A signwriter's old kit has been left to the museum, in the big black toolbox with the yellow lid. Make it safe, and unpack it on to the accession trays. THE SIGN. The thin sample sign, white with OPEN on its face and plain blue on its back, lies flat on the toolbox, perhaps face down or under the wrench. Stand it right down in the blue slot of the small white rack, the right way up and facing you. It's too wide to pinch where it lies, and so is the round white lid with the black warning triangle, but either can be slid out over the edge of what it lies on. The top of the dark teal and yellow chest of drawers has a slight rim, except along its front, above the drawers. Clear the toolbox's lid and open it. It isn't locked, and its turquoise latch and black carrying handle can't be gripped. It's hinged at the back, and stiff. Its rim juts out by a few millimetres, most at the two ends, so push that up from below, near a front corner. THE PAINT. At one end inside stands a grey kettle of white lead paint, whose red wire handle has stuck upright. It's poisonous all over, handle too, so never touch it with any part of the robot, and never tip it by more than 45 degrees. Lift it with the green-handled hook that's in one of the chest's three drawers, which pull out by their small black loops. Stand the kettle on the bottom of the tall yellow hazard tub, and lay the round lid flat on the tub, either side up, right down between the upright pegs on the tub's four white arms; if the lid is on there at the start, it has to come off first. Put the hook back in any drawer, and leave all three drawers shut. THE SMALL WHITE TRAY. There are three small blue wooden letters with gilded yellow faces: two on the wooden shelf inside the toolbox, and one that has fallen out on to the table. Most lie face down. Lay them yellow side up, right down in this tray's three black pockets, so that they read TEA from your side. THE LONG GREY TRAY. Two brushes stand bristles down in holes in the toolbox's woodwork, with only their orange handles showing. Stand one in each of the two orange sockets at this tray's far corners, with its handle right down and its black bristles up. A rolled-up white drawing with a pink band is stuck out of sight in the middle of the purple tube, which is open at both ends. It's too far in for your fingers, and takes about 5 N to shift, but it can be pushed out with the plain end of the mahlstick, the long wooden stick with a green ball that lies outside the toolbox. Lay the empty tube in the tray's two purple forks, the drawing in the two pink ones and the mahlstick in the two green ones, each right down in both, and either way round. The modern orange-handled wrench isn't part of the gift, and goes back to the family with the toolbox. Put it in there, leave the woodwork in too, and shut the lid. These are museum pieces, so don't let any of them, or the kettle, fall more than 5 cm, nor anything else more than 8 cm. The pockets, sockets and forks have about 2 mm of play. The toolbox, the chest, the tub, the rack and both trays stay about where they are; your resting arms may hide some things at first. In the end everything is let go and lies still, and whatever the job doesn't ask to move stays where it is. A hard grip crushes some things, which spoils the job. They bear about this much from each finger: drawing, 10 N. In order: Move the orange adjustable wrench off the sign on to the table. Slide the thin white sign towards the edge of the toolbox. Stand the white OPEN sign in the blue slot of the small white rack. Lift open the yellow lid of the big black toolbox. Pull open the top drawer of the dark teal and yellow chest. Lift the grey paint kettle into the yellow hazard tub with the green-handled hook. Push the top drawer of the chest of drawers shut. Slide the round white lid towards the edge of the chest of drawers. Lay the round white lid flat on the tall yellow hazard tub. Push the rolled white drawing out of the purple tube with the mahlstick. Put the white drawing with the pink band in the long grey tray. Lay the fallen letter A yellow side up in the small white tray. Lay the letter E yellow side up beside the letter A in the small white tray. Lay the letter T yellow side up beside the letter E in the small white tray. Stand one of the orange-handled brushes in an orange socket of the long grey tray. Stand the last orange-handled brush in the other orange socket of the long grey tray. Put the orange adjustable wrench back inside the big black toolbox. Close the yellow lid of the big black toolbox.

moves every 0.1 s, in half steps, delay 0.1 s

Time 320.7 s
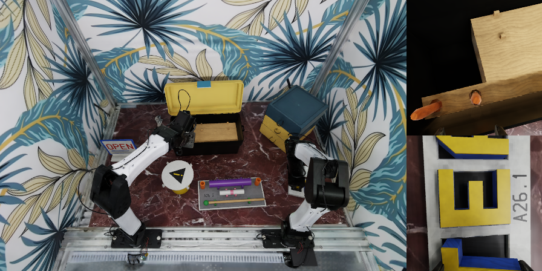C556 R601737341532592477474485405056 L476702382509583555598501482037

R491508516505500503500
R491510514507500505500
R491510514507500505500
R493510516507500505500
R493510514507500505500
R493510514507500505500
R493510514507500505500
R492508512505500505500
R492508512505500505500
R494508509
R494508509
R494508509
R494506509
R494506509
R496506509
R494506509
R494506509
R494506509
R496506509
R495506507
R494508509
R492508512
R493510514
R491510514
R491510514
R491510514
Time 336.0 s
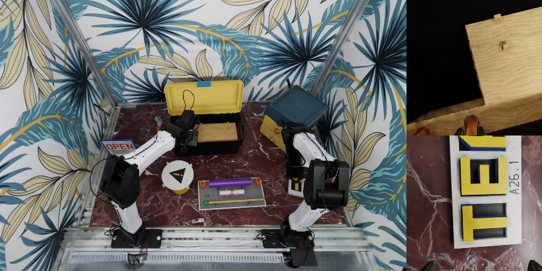C556 R596724346530593479474487404073 L478709388508584554598503481010

L498412500509498494491
L496410503511498494491
L499410504511498494491
R478480504512488508500 L499410506513498493491
R457460511524476516500 L499408506513498493491
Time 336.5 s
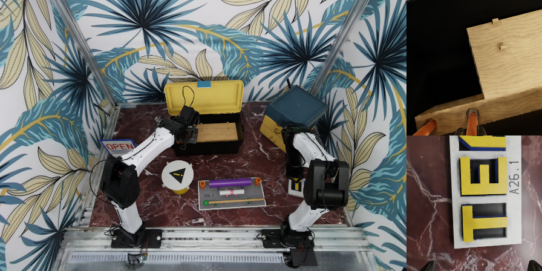C556 R596724346530593479474487404073 L478703387508585552598503481010

R428422518543460522500 L497410505511498494491
R412390528562452526500 L496412501511498496491
R400374532571446527494 L512392508512494477491
R398374530571444529494 L527372515513492461491
R397376535571442529488 L531354520509484433491
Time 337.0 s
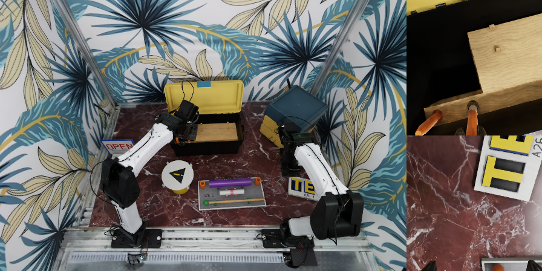C556 R579706349516597519503519402068 L478694387508586550598501481010

R396370539573442528488 L538346519504478409491
R390360544579440529488 L545348513497476391491
R387348545583440530488 L541342512494474387492
R385334545586440534492 L540338504488474388492
R383324546590438533500 L540330498484476389492
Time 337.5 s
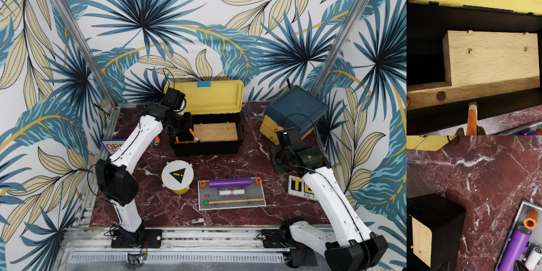C556 R559686351485581556529558424047 L480686387540584538589455505009

R382316542592438535500 L543320489483478391492
R379306536595438536500 L544316483479482392491
R381300528597436538500 L545300479475484395491
R384296521597436538500 L546286477475488395491
R389300514597438538500 L543272469474490401491
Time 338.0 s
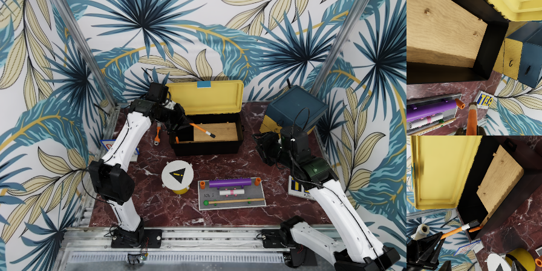C556 R538662357448546572534589468047 L485673384574563523550425543009

R389304506597438538500 L539264460473492405491
R421348501577454528500 L526278458485496423491
R456384494557472521500 L516296456498498439491
R467402498548482517500 L506332466514500458492
R461410508544484516500 L501362475525500471491
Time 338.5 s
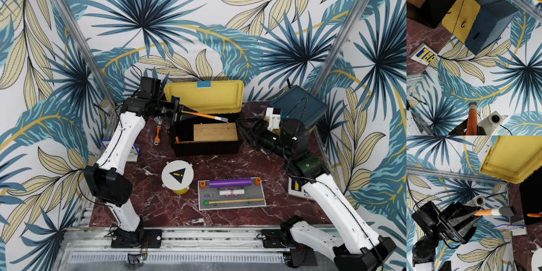C556 R525646359427517566525597503047 L490655380590540516520429568009

R449424520537486513500 L499380484532500477492
R446430525533490512500 L495388487537500480491
R447426521531492510500 L495390487540500484491
R451416518531494512500 L495392487540500484491
R473410509531498514500 L495402487538502486491
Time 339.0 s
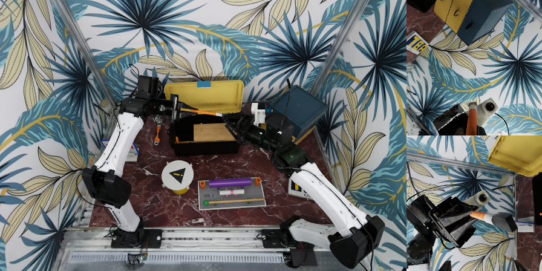C556 R512647365421515559524597508047 L490649378593534516514429569009

R493414505531502514500 L498422492533502489491
R506418501529504513500 L500454502523500493491
R508418498529504513500 L502486512512500498491
R507420496527502513500 L503502514
R507420496527502513500 L502508512
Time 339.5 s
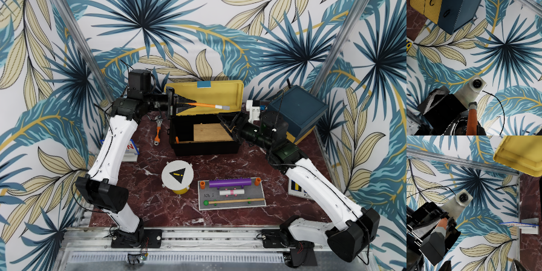C556 R510646366421513560523597510047 L489638376594527519511420559009

R507428496525502511500 L502508510
R505444495520502508500 L502510510
R505466495513500506500 L502510508
R503480495507500503500 L501508506
R503492495 L501504504
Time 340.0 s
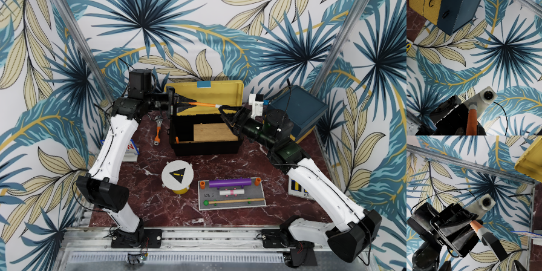C556 R510637366421503561519596520047 L490639377594527519511420558009

hold
hold
R500506500
R498506500
R500506500
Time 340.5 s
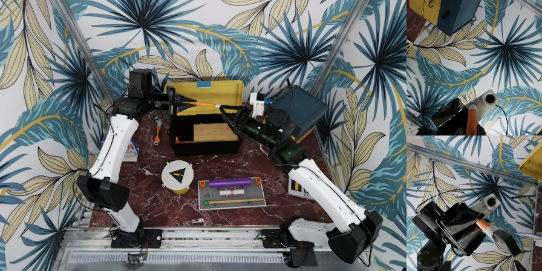C556 R511636365421502561519596521047 L490639377594527520511419558009

R500506500
R498506500
R498506500
R500506500
R500506500
R482504512498490498500
R464502523495480497500
R466502523498482498500
R464510525495484497500
R470512522495488497500
R474504522498492498500
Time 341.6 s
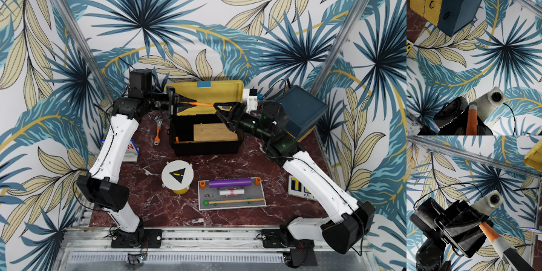C556 R505635369416503554517596521047 L490639377594527520511419558009

R475506519
R477506517
R477504517
R483502516
R480502510
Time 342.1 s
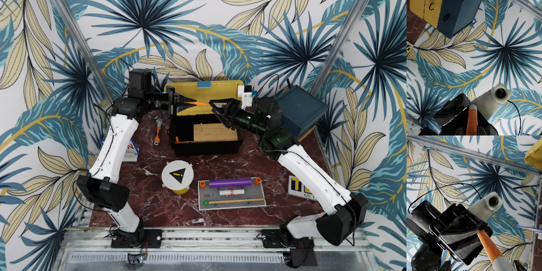C556 R502636372415505553518596520047 L489639378594528521511419558009

R478500511
R476498511
R476500515
R483500516
R489500514
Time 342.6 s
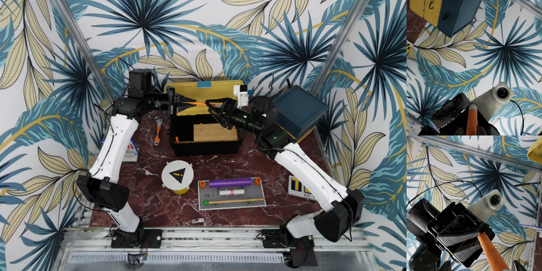C556 R499636372414505552518596520047 L490639377594527520511419558009

R492498512
R494498509
R494498509
R494498509
R494500509
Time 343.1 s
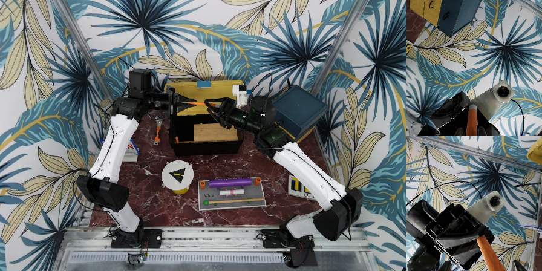C556 R499636372415505552518596520047 L490639377594527520511419558009

R497498507
R498498502
hold
hold
hold
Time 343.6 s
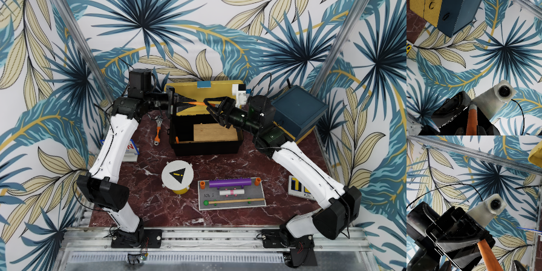C556 R498636373415504553518596521047 L489639378594527520511419558009

R498500500500498500460
R498500500500498500460
R499492496504498501473 L500508498
R501500496502498498490 L505508495
R501500496502498498491 L503508495
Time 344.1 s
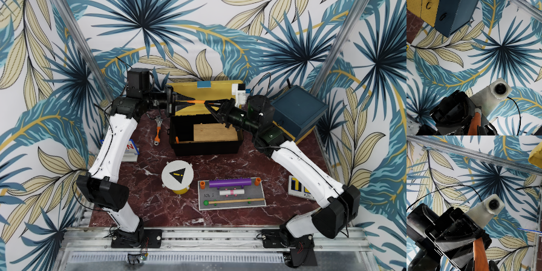C556 R498636374415504553517596520011 L488638378594526521509419558010

R501500496502498498491 L503508495
R501500496502498498491 L503508495
R501500496 L503508495
R501500496 L503508495
R501500496 L503508495
R501500496 L503506495
R501498496 L503504495
R501498496 L503502495
R501498496 L503502495
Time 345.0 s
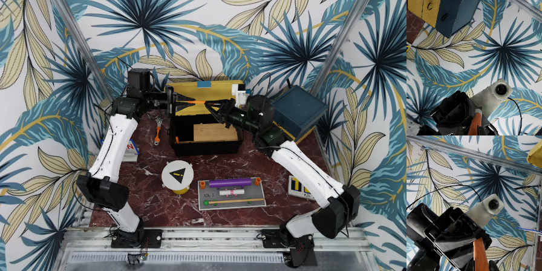C556 R498637374415505553518596520011 L489638378594527521510419558010

R499496496
R500496498
hold
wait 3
L500500500500500500520
L500500500500500500520
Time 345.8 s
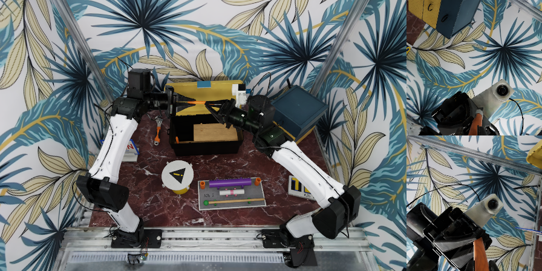C556 R498637374415506552519596521011 L489639378594528521511419557013

R500494500 L500498500498500498516
R501494506497504507491 L486482513501494494500
R504494507495506507491 L487480515501494494500
R504494507495506507491 L488480513501496494500
R503496505497504505491 L492482510501496494500
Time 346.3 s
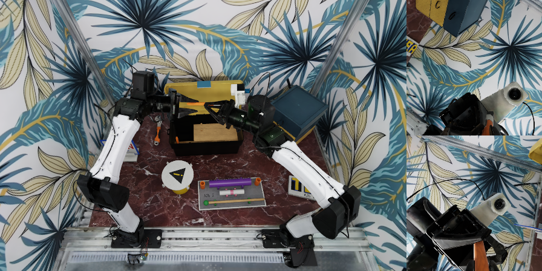C556 R498637373414505550519596522010 L491641376594529518513420559029

R503498505 L493484507503496495500
R503502505 L497486505
R503508504 L498490502
R501510504 L498492500
R500510502 L500494498
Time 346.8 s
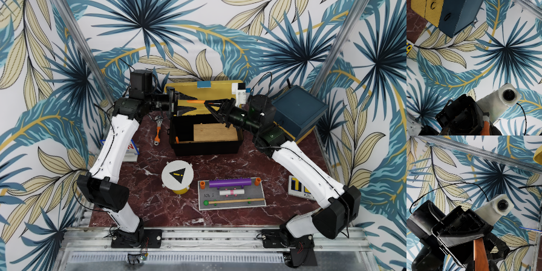C556 R498635373414503551517596523010 L490640378594528520511420559029

R500510500 L499496496
R500510500 L499496496
R500510500 L501496496
R500510500 L499498496
R500508500
R500508500
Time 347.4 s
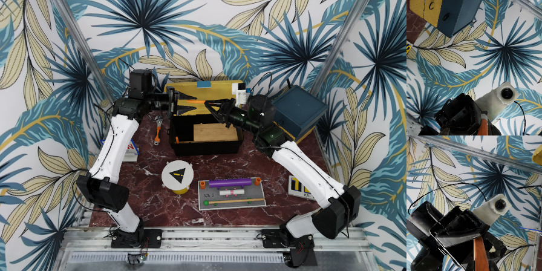C556 R498636373414503552517596522010 L490639378594527520510419558029

R500506500
hold
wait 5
R506542489500498482491 L473502487498504502500
R514582477500494461491 L446504474497506505500
R519626460502492438491 L421504471513492522500
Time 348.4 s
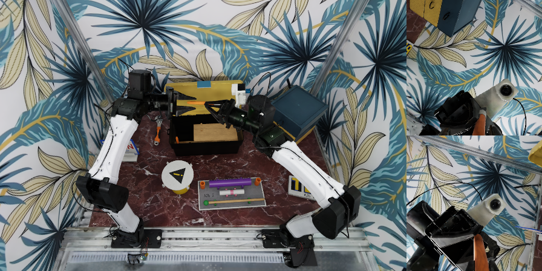C556 R498640373415509551523595522010 L486640377594528520511420558029

R522650447505488422491 L414500468532476537500
R514666436504482409491 L430504434552470555500
R505662434508476407491 L444522401559468570500
R505646434512470408491 L454554372554472577500
R508634437514466407491 L459574363548478580500
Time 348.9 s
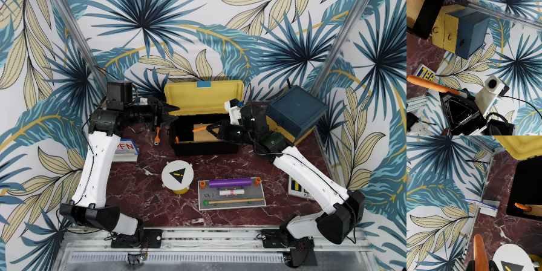C556 R499663361422546542560573533010 L475640360580543542529412537029

R510624445513462410491 L457592374539482574500
R512618447513458412491 L455600387534486569500
R514614448510456415491 L460602412528490560500
R516612446508454415491 L464600432525494554500
R510608447508452417491 L471594457522494549500
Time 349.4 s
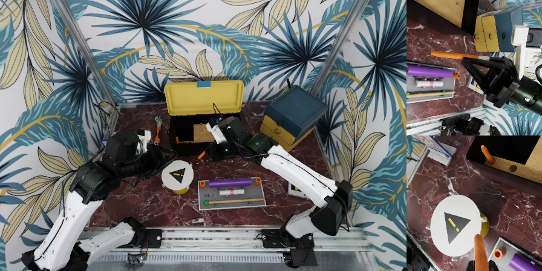C556 R498682351441576529575538554010 L472654330566556550558420515029

R506606448508450419491 L477592468521494545500
R489596457510454435491 L486594480523494544500
R475584464510460449491 L491592485525494544500
R487580476505474464491 L496590493532494547500
R505578485501488475491 L503590495538494548500
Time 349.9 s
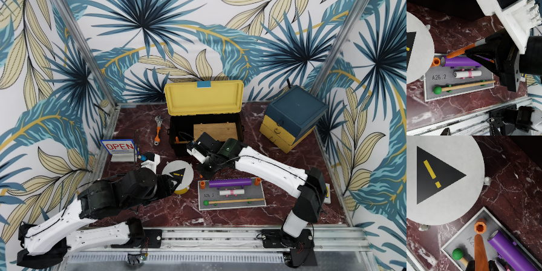C556 R493701340469593518561505579010 L474675316556566550579439494029

R515556495501496484491 L509592494548496556500
R516540497500500488491 L515594493557498562500
R507518503501502494491 L515586495568502564500
R505514503 L512576498576506563500
R506516501499502494491 L507554503583510557500
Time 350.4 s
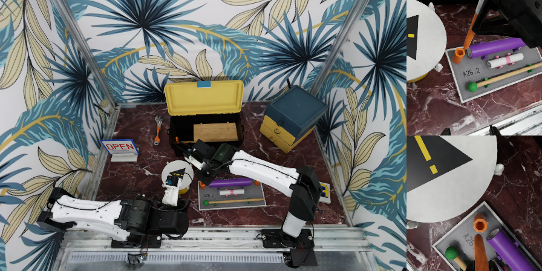C556 R494706339473595518559502580010 L481698308535569563593481469029

R506516501499502494491 L509538502586516552500
R508516498499502494491 L509526502585520550500
R506516499499502494491 L510520500585524550500
R504512499 L508514500574522544500
R502508500 L506510501565522538500
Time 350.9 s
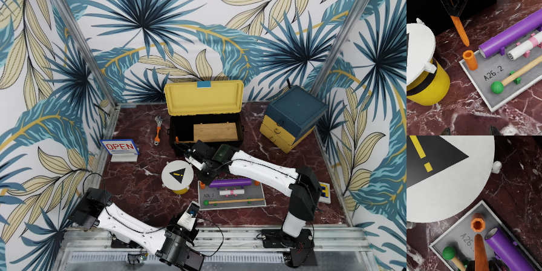C556 R495708340475595519560500580010 L484712304525548584585531457029

L501494506545514524500
L498482511533510514500
L498474511524508508500
L498474511522506506500
L496476509520506506500
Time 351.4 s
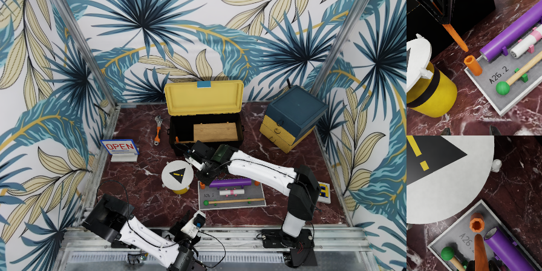C556 R495708340476595519560500580010 L485714303525541588580542458029

L496478509520506506500
L495482507518506507500
L497486507514504507500
L497492505509502506500
L496496503
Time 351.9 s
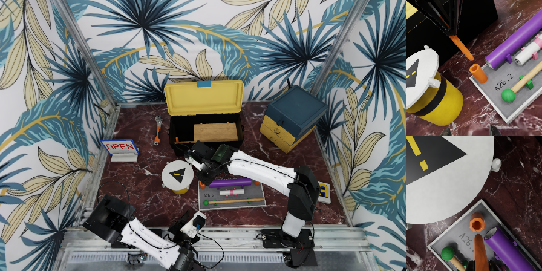C556 R495708340476595518560500580010 L484711304527534590579546459029

hold
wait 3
R496502501
R492506502498500498491
R493506504
R489510504
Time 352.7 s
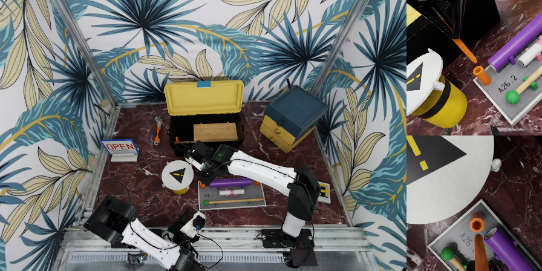C556 R495709340476595518560500580010 L484710305527533591578548460029

R485510507
R485504507
R485500507
R485494507
R485492507
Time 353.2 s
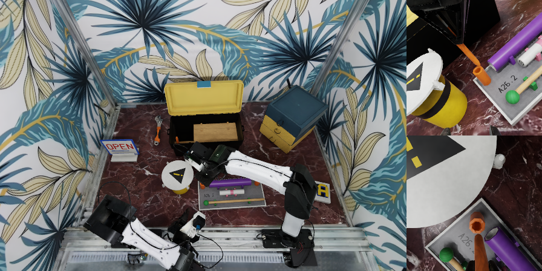C556 R495711339478596517560500580010 L484710305527533591578548460029

R485492507
R485492507
R489494504
R493496504
R494498501
R496498501
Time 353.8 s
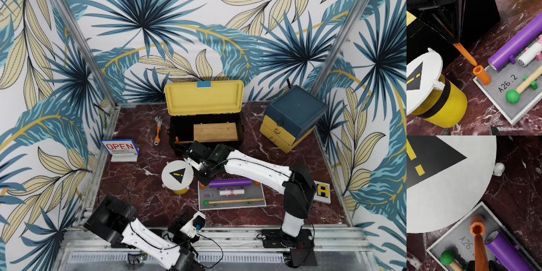C556 R493710340477596518560500580010 L484711305526533591578548460029

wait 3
R498506500500500498491
R498512500497500496491
R498518502497500495491
R498520500497500495491
R500518502497500495491
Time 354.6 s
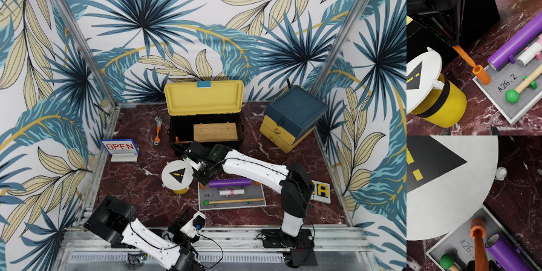C556 R493713341479596517560500580010 L484711305526533591578548460029

R498518502497500495491
R498518502497500495491
R498518502497500495491
R502512500
R502512502
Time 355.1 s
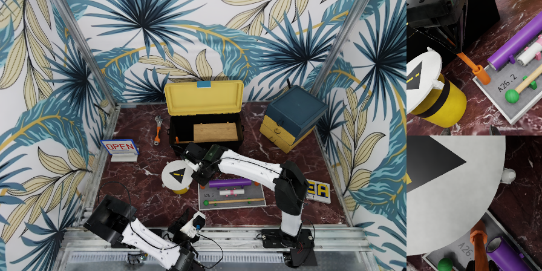C556 R492716341482597515560499580010 L484711305526533591578548460029

R500514502497500496491
R500514502
R500512502
R501506504
hold
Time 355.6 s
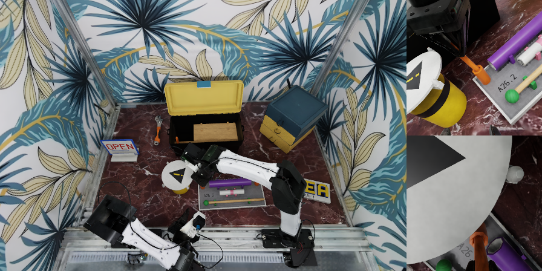C556 R492718341483598514560499580010 L484711305526533591578548460029

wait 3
R498500502505500505491
R495500503510500510491
R500504500511500512491
R502502498511500512491
R502504498508500511491
R502508498505500507491
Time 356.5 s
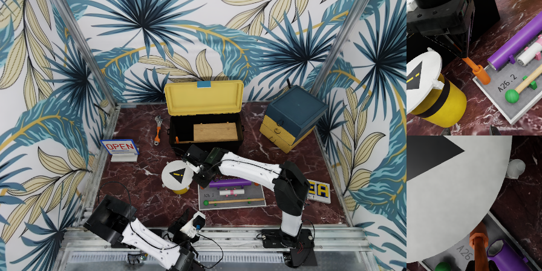C556 R493719341480597516560499580010 L484711305526533591578548460029

R504512497505500505491
R504512497
R502510498
R502510498
R502510498
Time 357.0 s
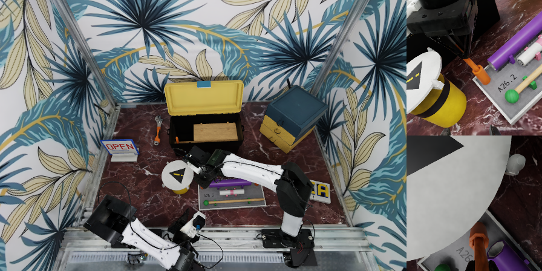C556 R493720340478596517560500580010 L484711305526533591578548460029

R502510498
R502510498
R502508498
R502508498
R500506498
R500506500
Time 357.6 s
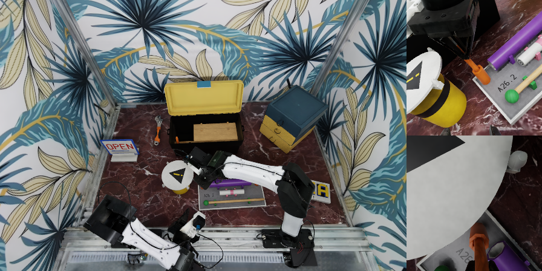C556 R493720340477596518560499580010 L484711305526533591578548460029

R502504500
R500504500
R500504500
hold
R500504500
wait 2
R500504500
hold
R500504500500500498523
R500504500500500498523
R502502498498500498518
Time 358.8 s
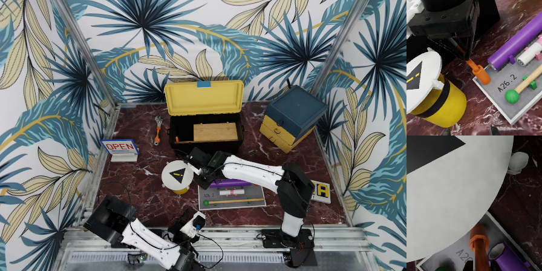C556 R492722341477596519560499580031 L484711305526533591578548460029

R507492496
R507486496
R507486496
R507486496
R505486497
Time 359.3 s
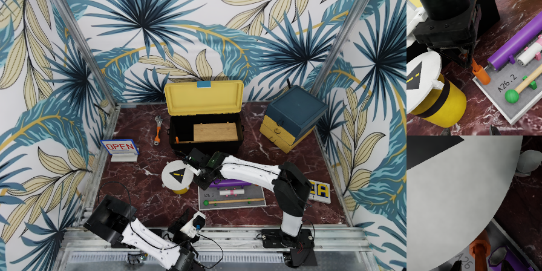C556 R493723340478596518560499580031 L484711305526533591578548460029

R502484500
R500484502
R505470497502500502500
R511458494500500498500
R513448491
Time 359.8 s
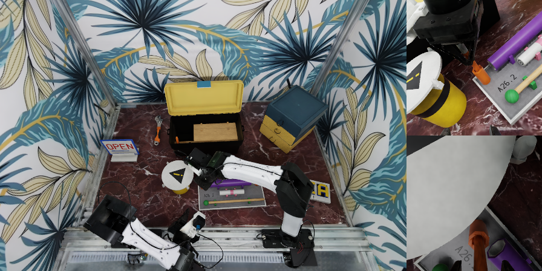C556 R494720339480596517560499580031 L484711305526533591578548460029

R511446492
R514450489
R516452487
R516450487 L494502511486488501500
R517446484497500495500 L488504523472476503500
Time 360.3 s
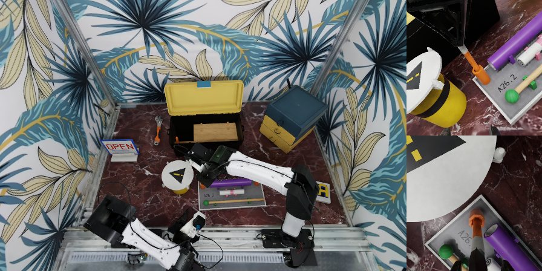C556 R496710339479596517560499580031 L484711304526534590578548460029

R522428498504506499500 L485498536457464500500
R527412511511512506500 L483492546448458496500
R568408525520526510500 L483488548445458492500
R606410540527536513500 L485488550444462493500
R636418550529546515500 L490488551445468492500
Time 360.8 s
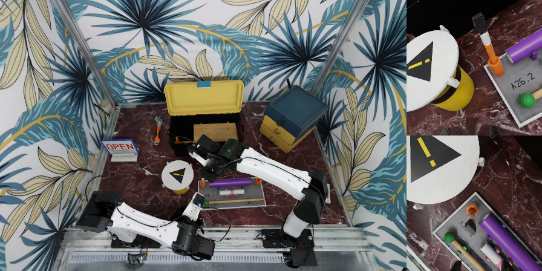C556 R503691340473593526566498575031 L481708315502558582590535473029

R650434556529550513500 L494486550447472492500
R644442557529548511500 L496484554453480489500
R638446556529546511500 L499482555457484488500
R632444559529546515500 L498482564458490486500
R628440560530544517500 L503480569462496483500
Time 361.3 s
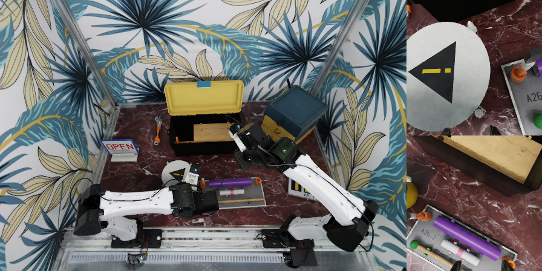C556 R531675348474583550586496551031 L478704328490577563596525485029

R623436563532544516500 L502478591466498482500
R617436565530540517500 L499478610467500480500
R594450555525532511500 L492482634470500482500
R577458548520526508500 L486488647472502481500
R534470536515512505500 L477494653475504478500
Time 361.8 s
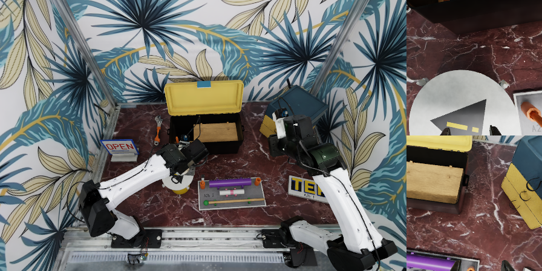C556 R560664356488571570598499518031 L472699351489589544599515495029

R508478529513502504500 L471496654479504478500
R494482524511498504500 L471496634487502478500
R494484522509498502500 L478496614492502481500
R496484521509498502500 L492496563495504487500
R496486521509498502500 L506496529498506490500
